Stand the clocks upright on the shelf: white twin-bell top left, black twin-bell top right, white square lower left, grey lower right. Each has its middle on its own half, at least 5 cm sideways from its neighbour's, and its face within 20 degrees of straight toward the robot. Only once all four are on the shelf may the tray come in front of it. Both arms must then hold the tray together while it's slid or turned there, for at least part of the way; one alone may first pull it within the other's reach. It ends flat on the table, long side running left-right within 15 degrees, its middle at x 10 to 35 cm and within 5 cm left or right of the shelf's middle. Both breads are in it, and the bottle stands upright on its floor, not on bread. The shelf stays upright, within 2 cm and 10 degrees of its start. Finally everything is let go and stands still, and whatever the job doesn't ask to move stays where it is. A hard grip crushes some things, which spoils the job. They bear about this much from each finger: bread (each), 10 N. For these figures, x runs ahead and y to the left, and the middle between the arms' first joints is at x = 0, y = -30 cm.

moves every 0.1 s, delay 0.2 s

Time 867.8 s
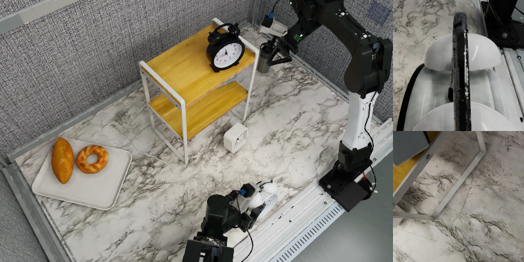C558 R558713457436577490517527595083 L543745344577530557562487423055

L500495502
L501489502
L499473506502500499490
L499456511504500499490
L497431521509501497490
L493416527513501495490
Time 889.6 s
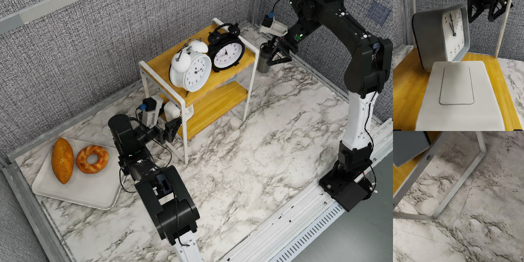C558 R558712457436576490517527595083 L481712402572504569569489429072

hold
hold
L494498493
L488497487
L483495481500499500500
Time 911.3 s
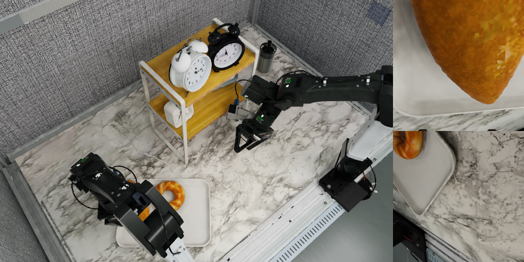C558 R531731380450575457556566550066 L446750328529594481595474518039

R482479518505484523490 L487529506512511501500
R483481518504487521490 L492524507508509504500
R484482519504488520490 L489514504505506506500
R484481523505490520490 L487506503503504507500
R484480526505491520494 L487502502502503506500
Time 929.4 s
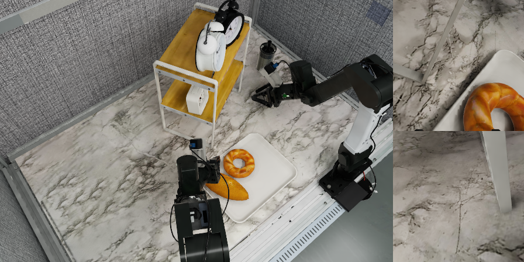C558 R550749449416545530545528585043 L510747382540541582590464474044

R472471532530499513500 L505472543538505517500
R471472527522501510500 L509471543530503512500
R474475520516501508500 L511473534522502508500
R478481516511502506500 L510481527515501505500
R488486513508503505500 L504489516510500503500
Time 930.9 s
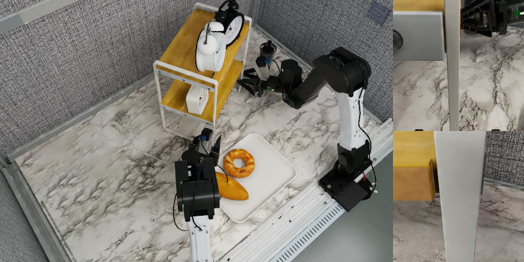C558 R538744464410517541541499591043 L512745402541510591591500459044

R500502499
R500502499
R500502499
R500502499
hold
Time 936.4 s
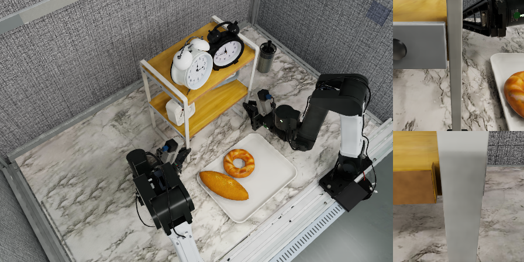C558 R541744434437516576577500563012 L492744387575510566566500425004

R501499492 L499501494
R501500493 L500501494
R501500493 L500501494
R500499495 L500501495
R500499496 L500501495
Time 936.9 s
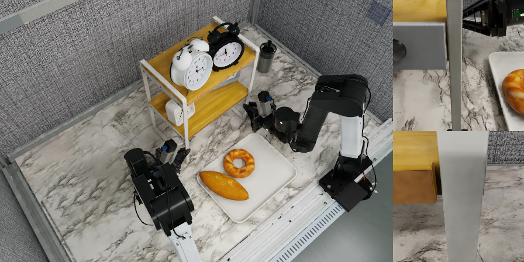C558 R541744433438516577578500562012 L492744387575510565565500424004

R499499497 L500501496
R498500498 L500501497
R498499499 L500501497
L500501497
L500501498
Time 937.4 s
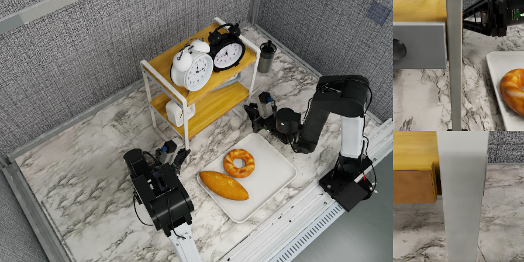C558 R541744432438516576578500563012 L492744386576510564564500424004

hold
hold
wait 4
R499500501500500500530 L500501499500500500539
R499500501500500500530 L500501499500500500539
R501499502500501500519 L500500501500500499523
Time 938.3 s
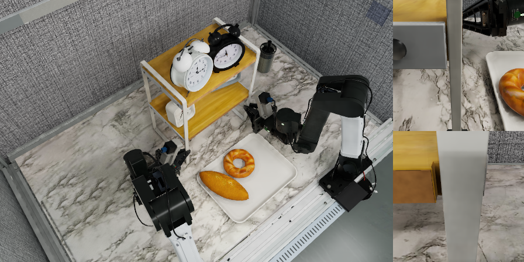C558 R541744431437516576577500564017 L491744386576510564565501424012

R503499505500503500500 L502498504
R504499505500504501500 L502498504
R504499505500504501500 L503500503
R503499505500503501500 L502501502
R503499504500503500500 L500501502
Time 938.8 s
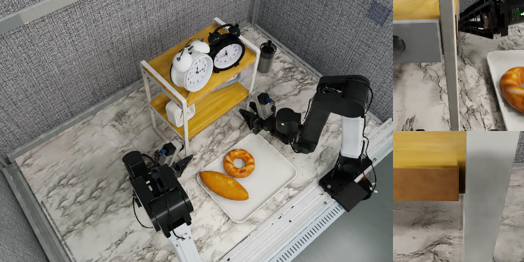C558 R540744430434517573575500567041 L491744385576509565565503424042

R508496496 L495501498
R513493487 L490500494
R525490481501500496500 L487498491
R533493478501498491500 L484495488499501500500
R545508496503497478517 L484490486
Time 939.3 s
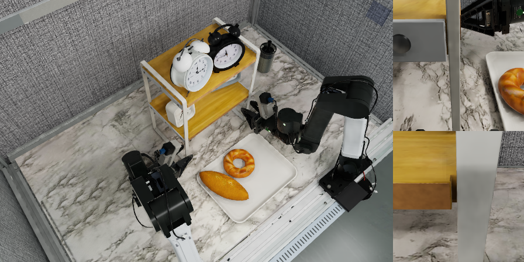C558 R542741429435516575576500565041 L490744385576509564565500424042

R553526513504496466517 L486484484
R552534539500501466526 L485463479505499503500
R546534552495504472517 L482446475508496505500
R529524559491504483526 L482424477514495511500
R515510565490503494518 L484412482519495515500
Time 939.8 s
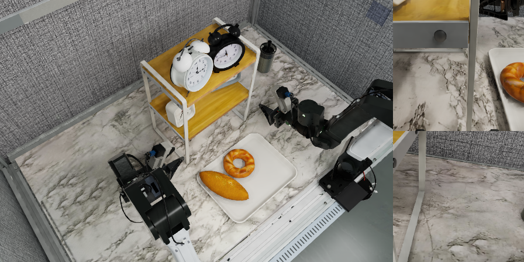C558 R561739436445524580578481559070 L482740381574511566566502425042

R506502568489501502510 L489415487520497516500
R505500569488500507500 L492423488519497515500
R505500563488498510500 L494439489515498513500
R504501556488497512500 L495449490513498511500
R503504542489496511500 L497467493508499507500
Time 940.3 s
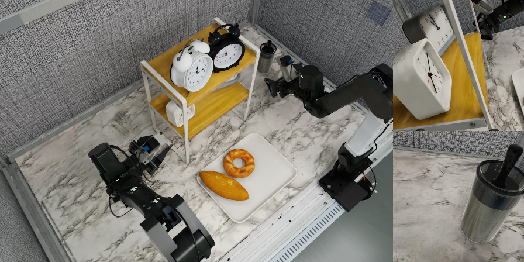C558 R571737467457532585585483550092 L476709376568508573567533434042

R502506533490496510500 L499482494504499503500
R499508516492496507500 L500491495
R497510506493496505500 L500493496
R496511498494496503500 L500493496
R497510498495497502500 L500493496
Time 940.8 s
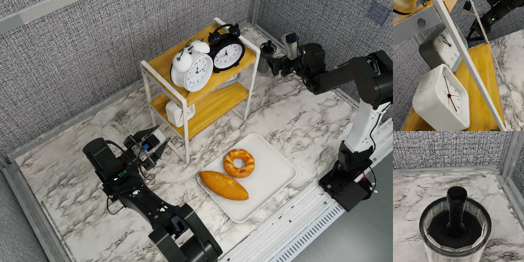C558 R574735484454532583587496550092 L475700376567506574565543438042

R498508499496498502500 L500494496
R499507500497498502500 L500496497
R500506501 L500499498
R500504501
hold
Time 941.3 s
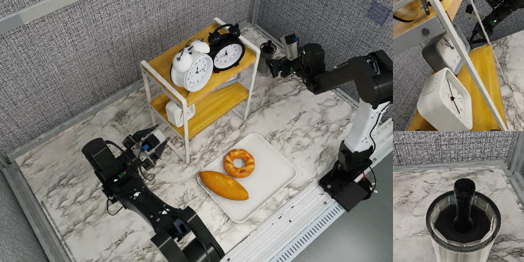C558 R573736484451534580585499552092 L475698375566506575565545439042

hold
hold
hold
hold
R495508510
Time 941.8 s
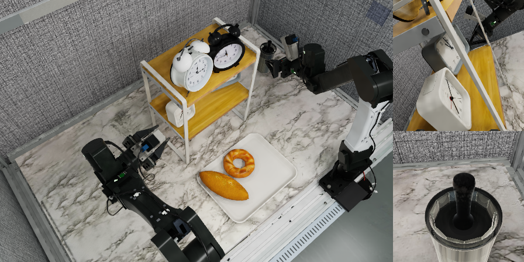C558 R573737484450535580585501553092 L475698374566506575566544439042

R489517521
R484524528
R482523528
R486513522503501500500
R487504517504501501500
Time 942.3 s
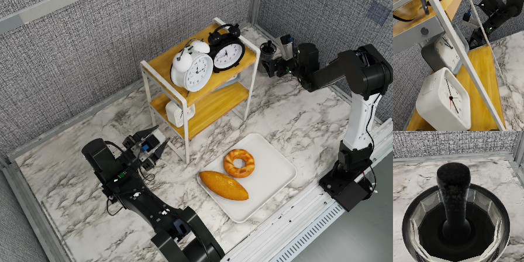C558 R571745490451537579585501553092 L475698374566506575565544439042

R491499510504501501500
R494498507503501501500
R496499503
R496498502
R497499501
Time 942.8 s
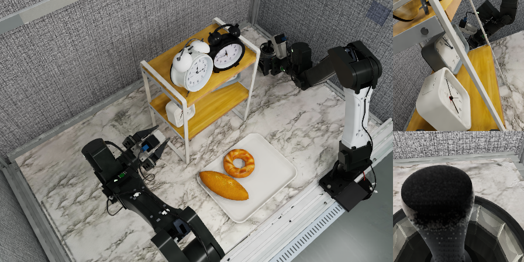C558 R568748496450536579585501553092 L475698374566506575565544439042

R497499500
R497499500501501499491
R497500500501501499491
R498500500501501499482
R499500500501501500482
R501500500501501500482
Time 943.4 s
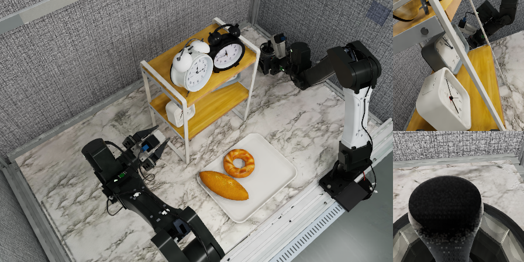C558 R567748496450535579585501553080 L475698374566506575565544439042

R501500500501500500482
R501500500500500500482
R501501500500500500482
R501501500500500500491
R501501499500500500491
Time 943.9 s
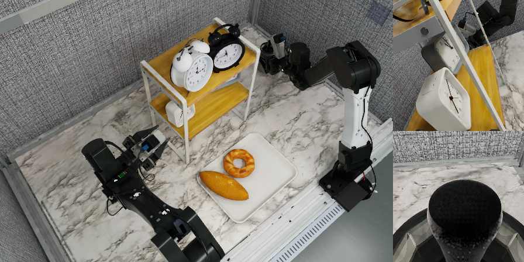C558 R567747496451534580585500552061 L475698374566506575565544439042

R501489497500499499491
R500477495
R497462474498491497490
R494447455498485495490
R492447432499476494490
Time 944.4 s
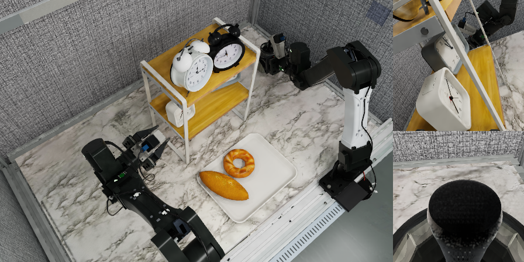C558 R567747496451536579585501552061 L475698374566506575565544439042

R488458418499470494490
R486482406497465494490
R485499400494463494490
R483504398493461496490
R483500397494460499490
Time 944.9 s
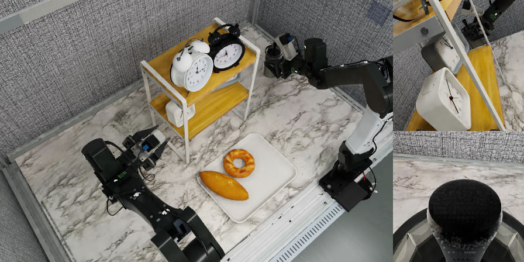C558 R566731471435541564569497572061 L475698374566506575565544439042

R482498398495459502490
R483499398495458503490
R483502398495457504490
R485502397495457505490
R487502394495456507490
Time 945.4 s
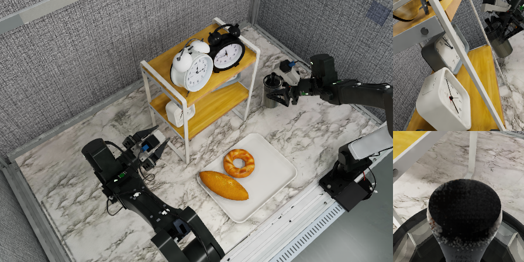C558 R560733436416546528532501595061 L475698374566506575565544439042

R490501393495454508490
R494501395497453508490
R498501397498453509490
R505503403499455509490
R510505409499458510490
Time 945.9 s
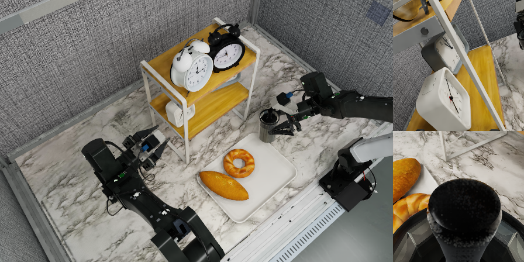C558 R554736400412543480480505598061 L475698374566506575565544439042

R512511432498467509490
R512518450497475508490
R509517471497485507490
R506513482498491507490
R503504488498493508490
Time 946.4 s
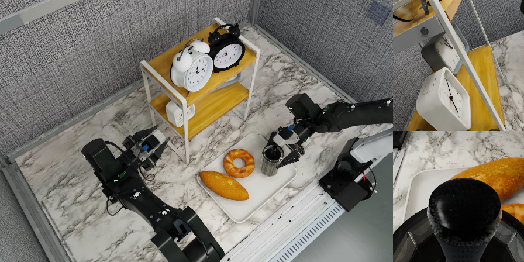C558 R555744374427541446442503581061 L475698374566506575565544439042

R502502490498494507490
R504502490497495505490
R506502490497496502490
R507502491497497500490
R508502491497497499490
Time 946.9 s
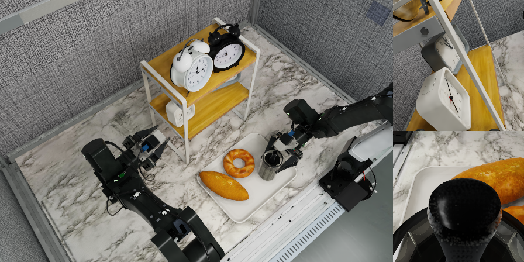C558 R554747372426536443438498579061 L475698374566506575565544439042

R508502491497497499490
R508502491497497499490
R508502491496498499490
R507502492496498498490
R506502494496499497490
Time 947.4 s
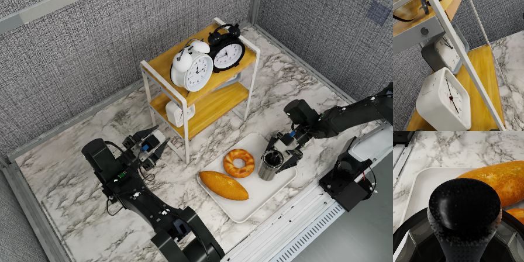C558 R555747372426535442437496578061 L475698374566506575565544439042

R504501496497499497490
R503501497
R501501499
hold
hold
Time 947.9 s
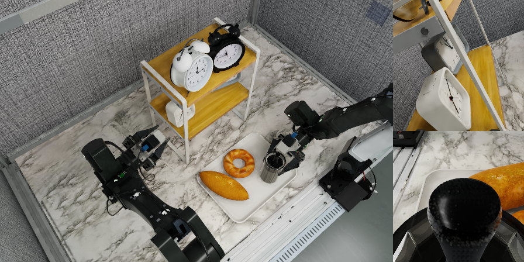C558 R556747370428534440436499577061 L475698374566506575565544439042

hold
hold
R499501501501501500532
R499501501501501500532
R499500502501501500521
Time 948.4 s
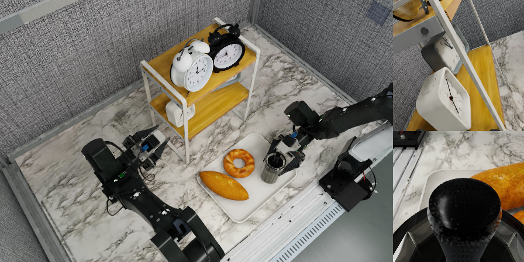C558 R557747370428534439435500576066 L475698374566506575565544439042

R498499503
R498498503
R498498503
R498498502
R498498502
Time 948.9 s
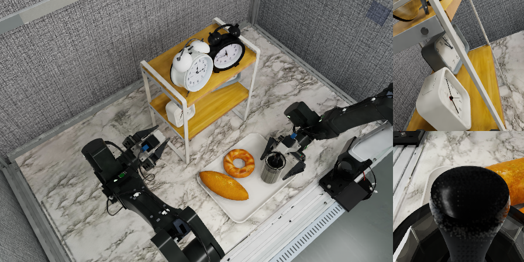C558 R557748369429535439436502577091 L475698374566506575565544439042

R503496507
R508495512502500500500
R513489516
R517483515501498499500
R522478509499497499500
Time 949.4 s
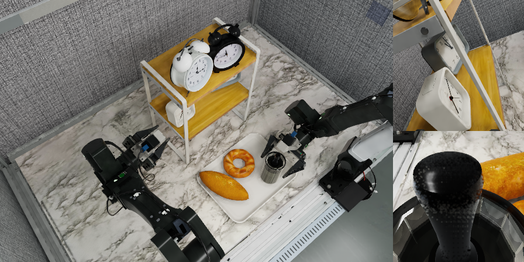C558 R557748373428537442438501578091 L475698374566506575565544439042

R526474503496496499500
R527468499493496499500
R527462497491497500500
R524460494491497501500
R521461492490497502500
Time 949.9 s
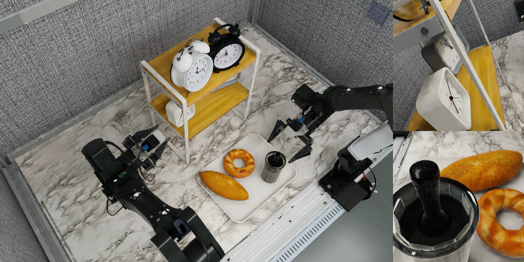C558 R563740382427541445439497579091 L475698374566506575565544439042

R515471489491497501500
R509480489492498501500
R505487489493498501500
R503490493494500501500
R502491496495500501500
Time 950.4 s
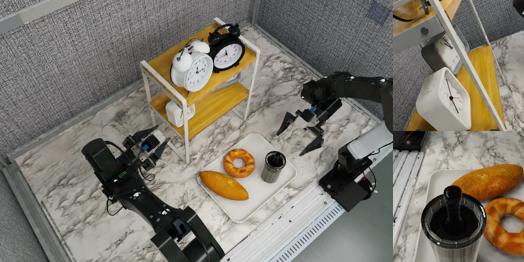C558 R568731382428538441437500577092 L475698374566506575565544439042

R501491497495501500500
R500492498495501500500
R499494499496501501500
R500496499
hold
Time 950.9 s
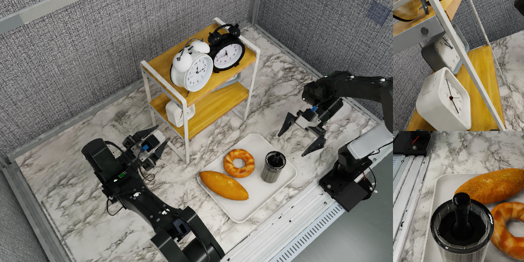C558 R569729380429536440436502577092 L475698374566506575565544439042

hold
hold
hold
hold
hold
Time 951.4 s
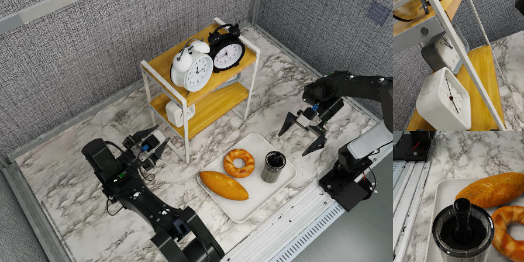C558 R569728380428534439437503577092 L475698374566506575565544439042

hold
hold
hold
hold
hold
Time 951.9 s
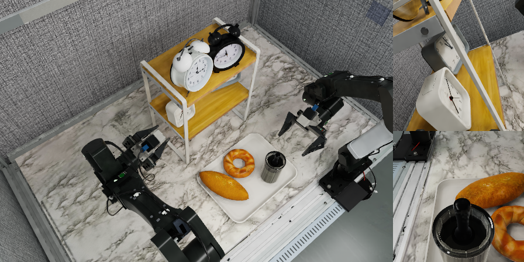C558 R569728380428534439437503577092 L475698374566506575565544439042

hold
hold
hold
hold
hold
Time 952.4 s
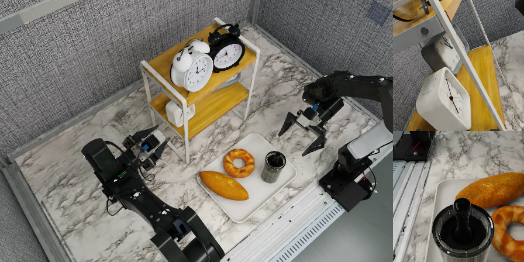C558 R569728380428534439437503577092 L475698374566506575565544439042

done
